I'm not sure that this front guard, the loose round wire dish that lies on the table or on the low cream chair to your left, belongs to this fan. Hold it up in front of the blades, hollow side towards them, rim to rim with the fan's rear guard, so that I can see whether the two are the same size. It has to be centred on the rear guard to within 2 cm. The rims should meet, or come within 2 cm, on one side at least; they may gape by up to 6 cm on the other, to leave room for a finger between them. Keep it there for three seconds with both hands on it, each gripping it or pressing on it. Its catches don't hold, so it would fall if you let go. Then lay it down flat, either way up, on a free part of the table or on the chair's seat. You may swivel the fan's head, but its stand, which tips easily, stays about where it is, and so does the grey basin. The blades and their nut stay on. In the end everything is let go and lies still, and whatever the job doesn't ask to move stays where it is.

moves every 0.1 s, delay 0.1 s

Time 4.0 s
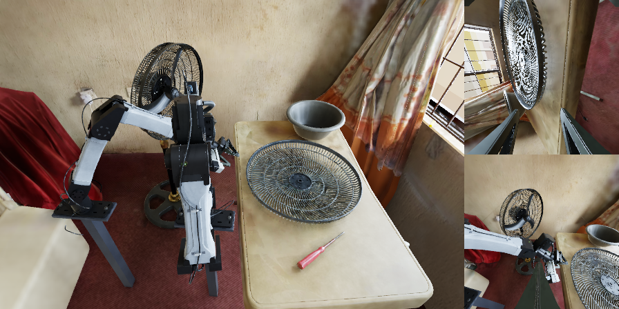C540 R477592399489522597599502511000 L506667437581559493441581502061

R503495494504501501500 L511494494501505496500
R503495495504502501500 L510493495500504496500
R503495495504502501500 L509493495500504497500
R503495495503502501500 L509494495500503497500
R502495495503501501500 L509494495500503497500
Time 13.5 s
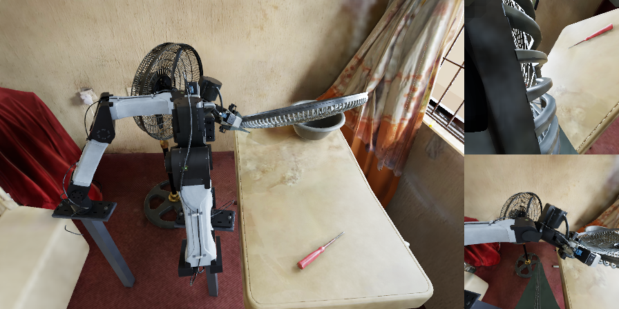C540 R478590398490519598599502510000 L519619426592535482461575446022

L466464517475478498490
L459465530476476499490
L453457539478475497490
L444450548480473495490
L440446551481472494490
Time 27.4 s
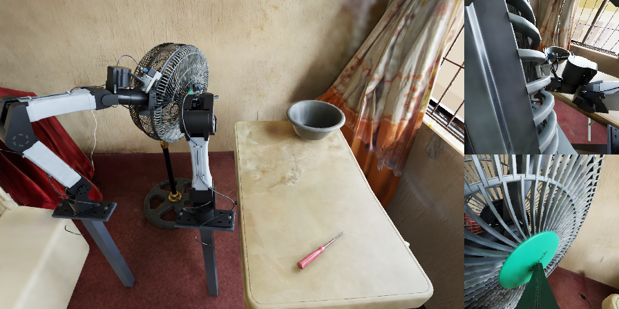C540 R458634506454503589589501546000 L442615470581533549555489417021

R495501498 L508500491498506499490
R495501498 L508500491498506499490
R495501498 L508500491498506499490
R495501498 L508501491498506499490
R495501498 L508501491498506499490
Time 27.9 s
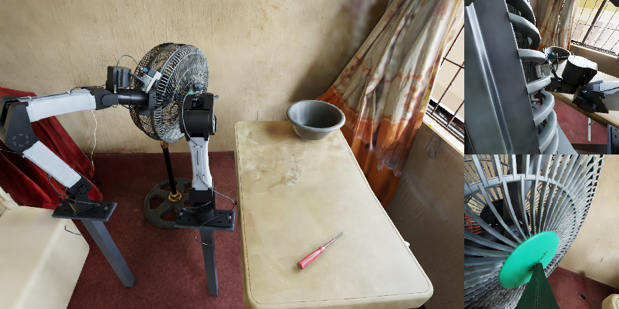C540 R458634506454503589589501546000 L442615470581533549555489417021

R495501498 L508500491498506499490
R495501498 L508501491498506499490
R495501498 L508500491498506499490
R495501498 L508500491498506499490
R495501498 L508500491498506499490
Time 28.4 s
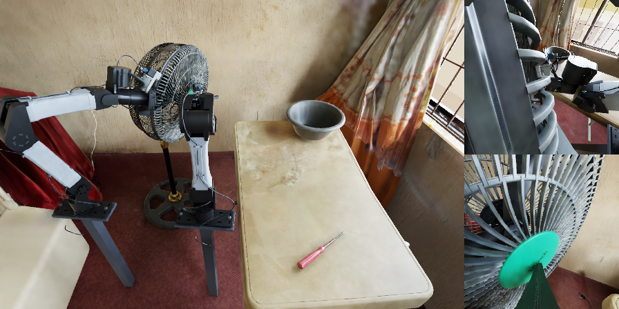C540 R458634506454503589589501546000 L442615470581533549555489417021

R495501498 L508501491498506499490
R495501498 L508500491498506499490
R495501498 L508501491498506499490
R495501498 L508501491498506499490
R495501498 L508501491498506499490
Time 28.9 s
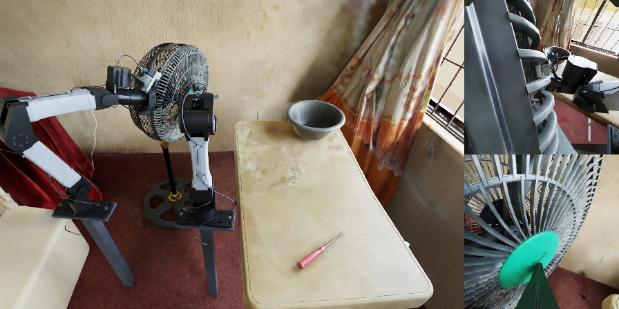C540 R458634506454503589589501546000 L442615470581533549555489417021

R495501498 L508501491498506499490
R495501498 L508500491498506499490
R494501497 L506501490498506499490
R494501496500499500500 L505501489498507499490
R493502495 L504502488498507499490
R493503494 L503502487498508499490
R492503492500500500500 L502502486498508499490
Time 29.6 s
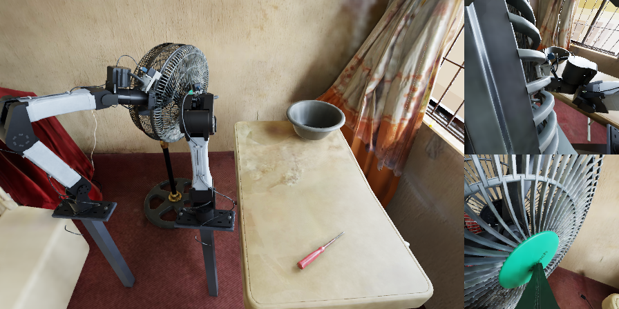C540 R458634506454503589589501546000 L442615471581533549555489417021

R492504491 L502503484498508499490
R493503491 L503502484499508499490
R495500492 L505500484499508499490
R496498493 L506499485499508499490
R496498493 L506498485499507499490
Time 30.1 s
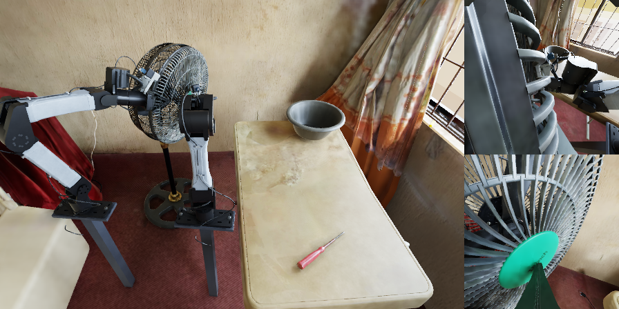C540 R457636505455504589589501545000 L441616470581534548554488417021

R496498493 L506498485499507499490
R496498493 L506498485499507499490
R496498493 L506498485499507499490
R496498493 L506498485499507499490
R495497491 L505497483499507499490
R494496489 L504497481499507499490
R493495487 L503496479500507499490
R493493486 L503494478500508498490
R494493488 L503494480500508498490
R496493490 L503495483500509498490
R497496491 L505497484499509499490
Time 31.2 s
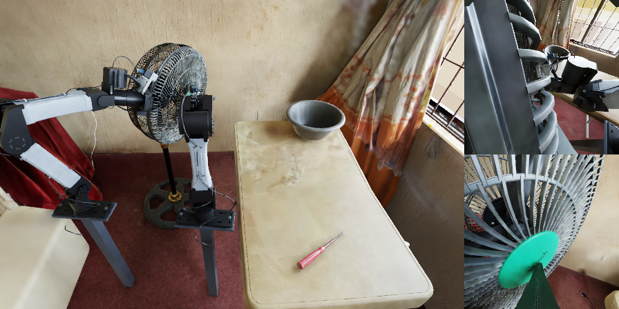C540 R455635504455504589589501545000 L439616469581534548554488417021

R498498491 L506498485499509499490
R498497492 L507498485499509499490
R498496492 L507497485499508498490
R498496492 L507497485499508498490
R498496492 L507497485499508498490
R498496492 L507497485499508498490
R498496492 L507497485499508498490
R502497491 L509497485499510499490
R505497489 L512497484499511500490
R507499493 L514498487499512500490
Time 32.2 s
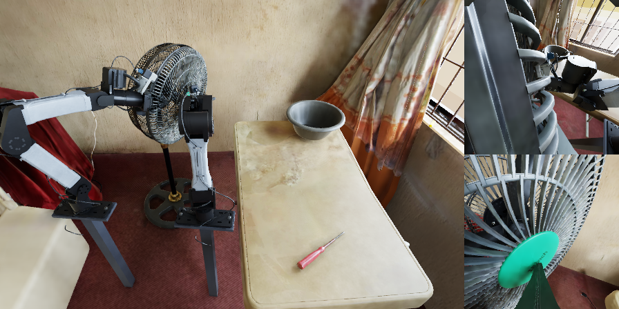C540 R455635503454504589589501545000 L439616468581534547553489416021

R509498497 L516498492499511499490
R508496498 L516497493499511498490
R507498501 L515498495499510498490
R505499503 L514499497499509498490
R504499504 L514499497499509498490
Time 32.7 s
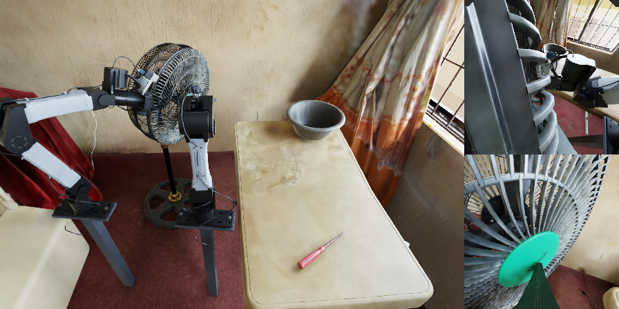C540 R457637503455505589589502545000 L440617469583535544551489415021

R502495503 L511496496499509498490
R499491502503499500500 L508492495500509497490
R498488502504499500500 L507490495500509497490
R497488502504499500500 L506490495500509497490
R497489502503499500500 L507491495500509498490
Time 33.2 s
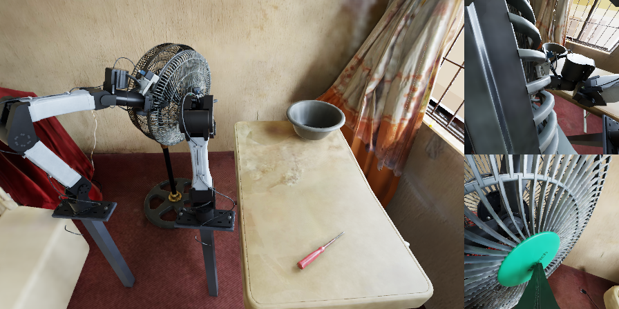C540 R457639504455506589589502545000 L439618470583535542549487414021

R498491502 L509492494500508498490
R498491501 L510493493500507498490
R498493501 L510494493500507499490
R498493501 L510494493500507499490
R498493500 L510494493500507499490
R498493500 L510494493499507499490
R498493500 L510494493499507498490
R498493500 L510494493499507498490
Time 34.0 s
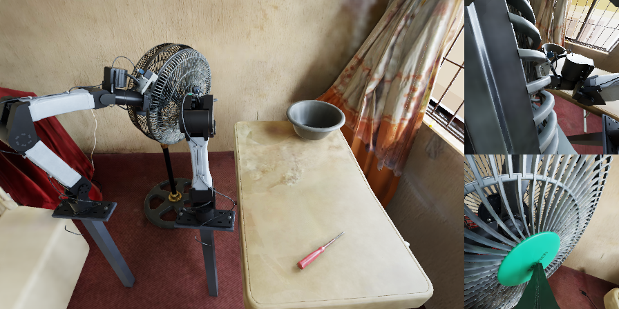C540 R457637504455505589589502545000 L438618471584535542548488413021

R499493500 L510494493499507498490
R499493500 L510494493499507498490
R498493500 L510494493499507498490
R498493500 L510494493499507498490
R498493500 L510494493499507498490
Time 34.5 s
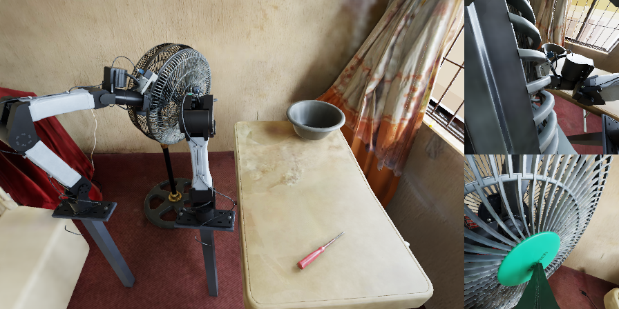C540 R457637504455505589589502545000 L438618471584535541548487413021

R499493500 L511494493499507498490
R499493500 L511494493499507498490
R499493500 L510494493500507498490
R498493500 L510494493500507498490
R498493500 L510494492499507499490
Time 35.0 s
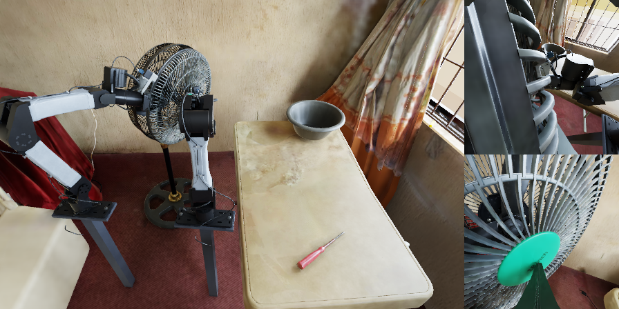C540 R457637504455505589589502545000 L438618471584535541548487413021

R499493500 L511494492499507499490
R499493500 L511494493500507498490
R499493500 L511494493500507498490
R499493500 L511495493500507498490
R499493500 L511494493500507498490
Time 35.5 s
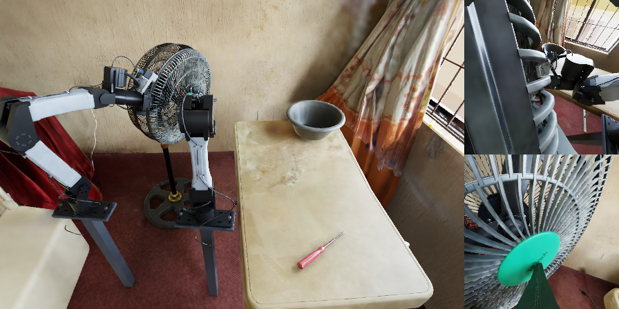C540 R457637504455505589589502545000 L438617471584535541548487413021

R499493500 L510494493499507498490
R498493500 L511494493500507498490
R499493501 L511494493500507498490
R499493500 L511494493500507498490
R499493500 L511495493500507498490
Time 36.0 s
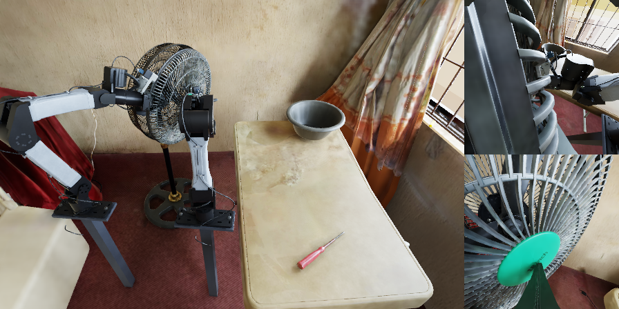C540 R457637504455505589589502545000 L438617471584535541548487413021

R499493500 L510494493500507498490
R499493500 L510495493499507498490
R499493500 L511495493499507498490
R498493500 L511494493500507498490
R499493500 L511494493500507498490
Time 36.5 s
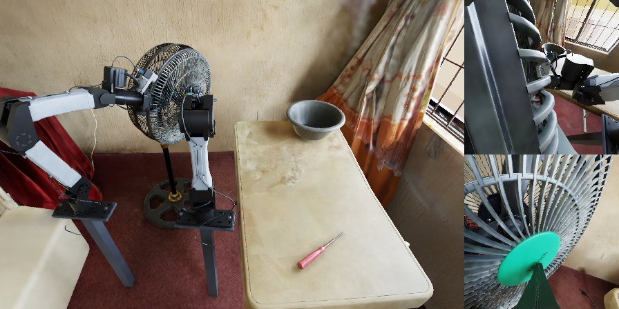C540 R457637504455505589589502545000 L438617471584535541548487413021

R499493500 L511494493500507498490
R499493500 L511494493500507498490
R499493500 L511494493500507498490
R499493500 L511495493499507498490
R499493500 L511494493500507498490
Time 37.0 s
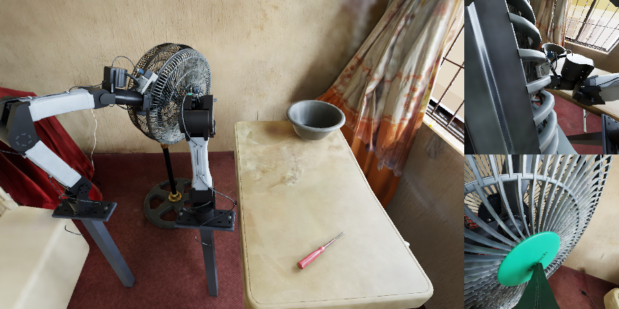C540 R457637504455505589589502545000 L438617471584535541548487413021

R499493500 L511494493500507498490
R499493500 L510494493500507498490
R505492494 L508495497501504499490
R512490488 L506496502502501500490
R526483469502502500500 L506496502
R540477452502504499500 L506496502
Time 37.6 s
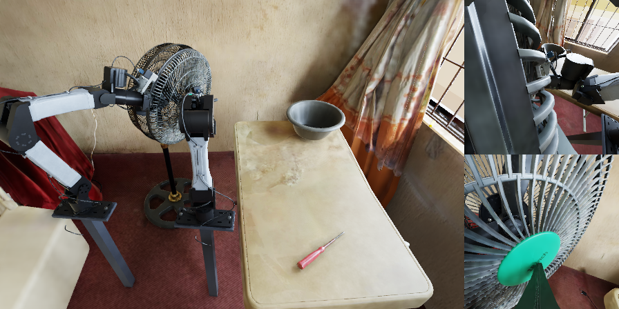C540 R457637504454505589589502546000 L438617470584535541548487413021

R545469437502506499500 L504497506
R547467434503509498500 L498498514503494502490
R541473432502512498500 L493498521503490503490
R536478433502513498500 L491497523504489503490
R528481436501514497500 L495498521504489503490
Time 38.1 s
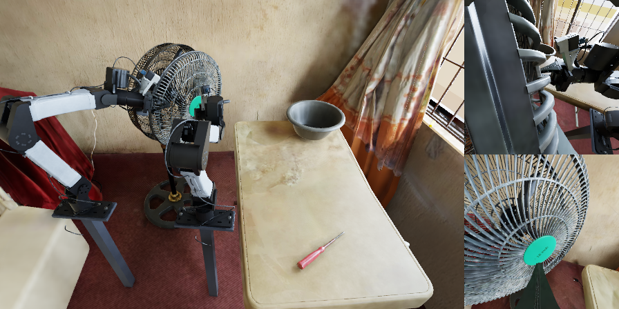C540 R471625478460507591592504540000 L442617465589533530537484409021

R524483439500515497500 L498498518504489503490
R517483443500515497500 L508498513505489503490
R514483447501516497500 L515498510505488503490
R510476449501516496500 L525501509508491505490
R510468449502517496500 L531505510512494506490
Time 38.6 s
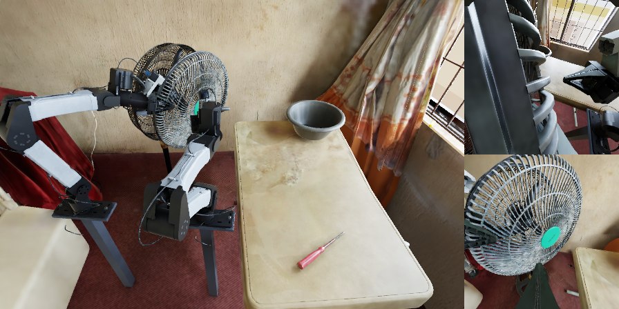C540 R472619452469513594595507531000 L449617460591532526532486406021

R509461446503517495500 L533507513518499506490
R507461442503516495500 L531507514524503506490
R507461438503515495500 L528506514528505506490
R508460435503513495500 L527506511530508505490
R516460434502513496500 L527505505531510504490
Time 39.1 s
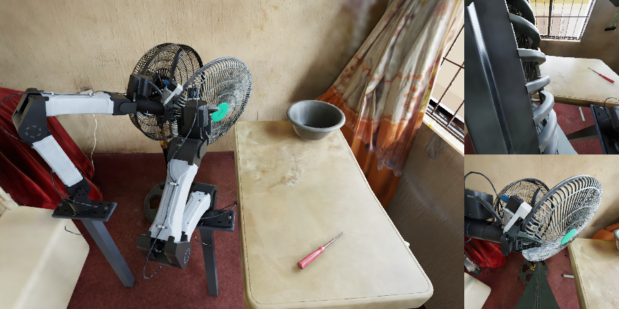C540 R469606426477518596597506522000 L465622454594532515515503401021

R526461435502516497500 L527504502532510504490
R531467447502516497500 L527503498533510503490
R532472459502515498500 L528502496534510502490
R528484478500513498500 L528501494535509501490
R524491490499512499500 L530500492535508501490
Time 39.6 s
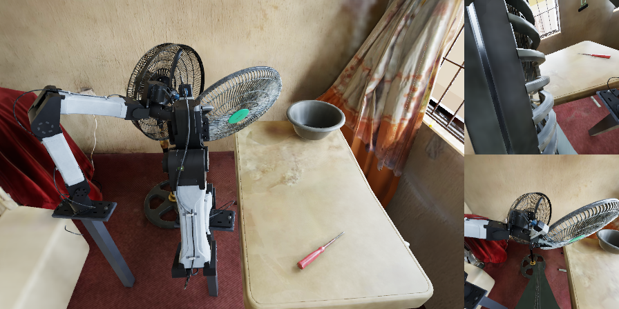C540 R472592399480517597598503519000 L477627444595531498487534407021

R519498499498511499500 L532499491535507500490
R515501503498510499500 L534498492535507500490
R512503505498509499500 L537498494535506500490
R510504505498508499500 L540498497535504501490
R509503504499508499500 L545501501535503501490
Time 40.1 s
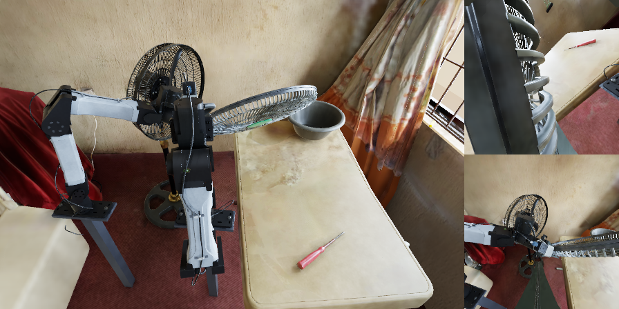C540 R475589397484517597599503516000 L491627429593532483466564431021

R509503504499508499500 L549503505535503502490
R509503504499507499500 L552506512534502502490
R509503504499507499500 L554509517533501502490
R509503504499508499500 L552514524530500503490
R509503504499508499500 L550519527528500503490
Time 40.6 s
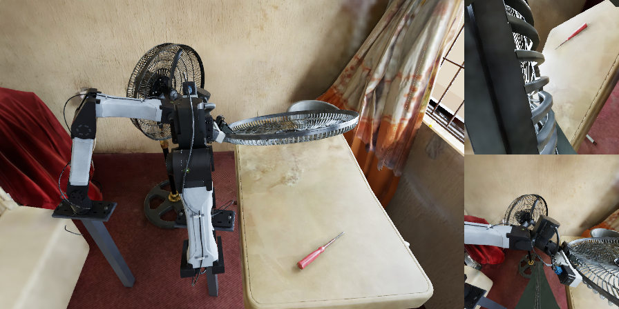C540 R475589397484517597599503516000 L509629420589539475454580461021

R509503504499507499500 L545529531526500504490
R509503504499507499500 L541536532524500504490
R509503504499508499500 L535550533523500506490
R509503504499508499500 L531561534522501506490
R509503504499507499500 L522569533519500506490
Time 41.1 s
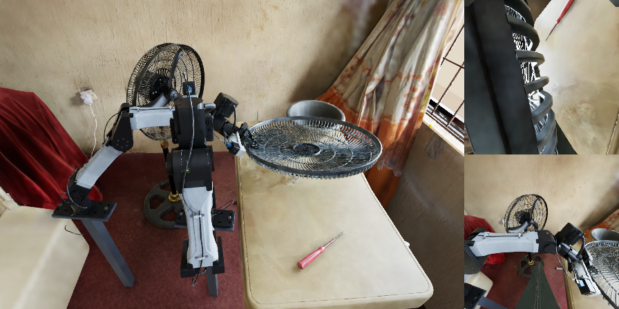C540 R475589397484517597599503516000 L528643422582551472445583491021

R509503504499507499500 L515574532516499506490
R509503504499508499500 L505566529513496505490
R509503504499508499500 L501555528511494502490
R509503504499507499500 L497548528509493502490
R509503504499507499500 L494551527507492505490
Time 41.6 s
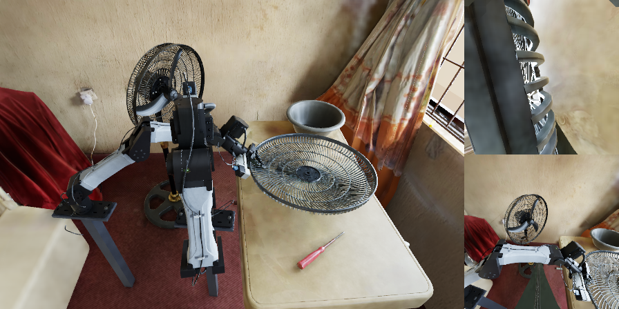C540 R475589397484517597599503516000 L533668424578556472444582506021

R509503504499508499500 L494548527507491505490
R509503504499507499500 L495548527506490506490
R509503504499507499500 L494547527505490507490
R509503504499507499500 L493544527505489508490
R509503504499508499500 L493535527505489507490
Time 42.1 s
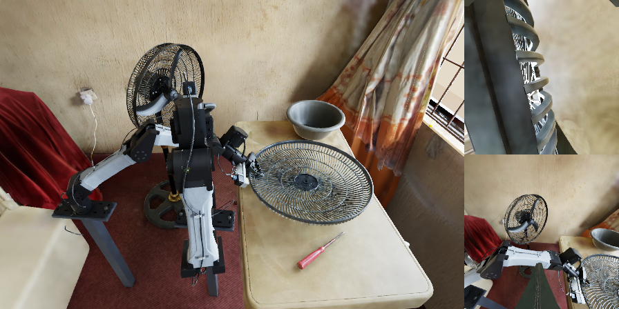C540 R475589397484517597599503516000 L533677424579555472445583510021

R509503504499508499500 L494526527505489506490
R509503504499508499500 L495521527504489505490
R509503504499507499500 L495520526504489505490
R508503504499507499500 L495521526504490506490
R507503504499506499500 L494521526504490506490
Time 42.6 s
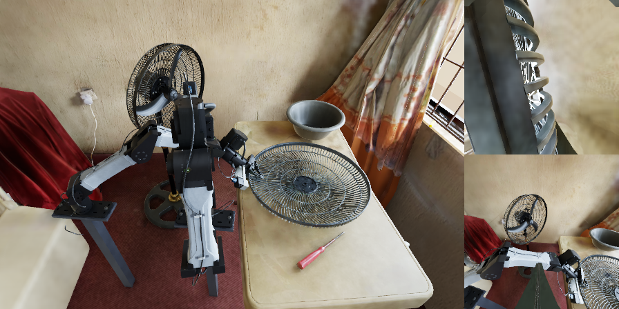C540 R476589397484517597599503515000 L533681424578556473445583511021

R506503504499506499500 L495520526504489506490
R506503504499506499500 L495520526504489506490
R506503503499506499500 L495520526504489506490
R506503503499506499500 L494520527504489506490
R506503504499506499500 L494520526504489506490
R506503504499505499500 L494520526504490506490
R506503504499505499500 L494520526504490506490
R506503503499506499500 L494520526503490506490
R506503504499505499500 L495520526503489506490
R506503504499505499500 L495520525503490506490
R506503503499505499500 L495520525503490506490
R506503503499505499500 L495519525503490506490
R506503503499505499500 L495519525503490506490
R506503503499505499500 L495519525504490506490
R506503503499505499500 L495518525504490505490
R505503503499505499500 L495518525504490505490
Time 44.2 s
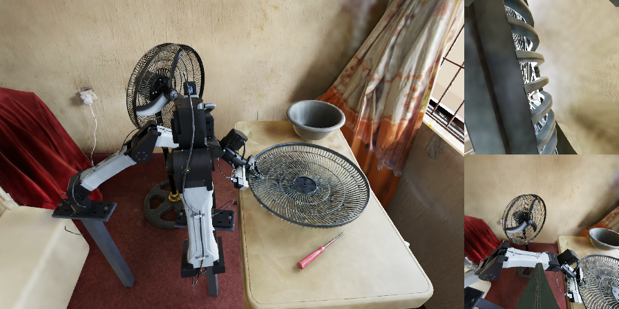C540 R477589397486517598599503514000 L533681424578557473444582511020

R503503503499504500500 L495519525503489506490
R502503503 L495519525503489506490
R501503503 L495518526503489505490
R501503503 L495519526504490505490
R500503502 L495519526504490506490
R500503502 L495519525504490506490
R500502502 L495518525503489506490
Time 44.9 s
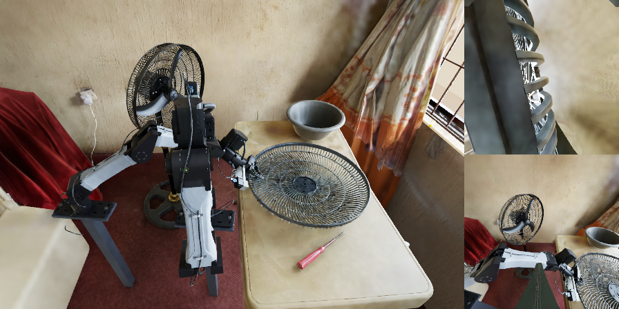C540 R478590397489518598599502511000 L533681424578557473444582511020

R500502502 L495518526503489505490
R500502502 L495518526503489505490
R500502502 L495522533503489505490
R500502502 L495527539503490506490
R500502502 L495532542503490506490
L495533546503490505490
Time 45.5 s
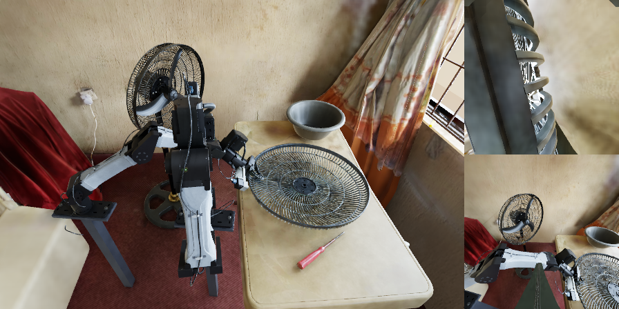C540 R478590398490518598599502510000 L533684424577557473443582511020

L495526543504490504490
L494528539504489505490
L494528534504489506490
L494530532504489506490
L494528532503489506514
